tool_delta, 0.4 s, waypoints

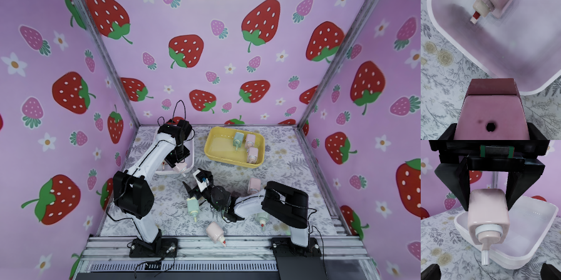R -87 722 376, -69 4 72, 72 0 69, 89. L -166 700 449, -15 98 14, 70 1 71, 56. Camera 889, 0 77 64, 100 1 0

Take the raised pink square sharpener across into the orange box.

R504496573502501499501 L500500501500500500488
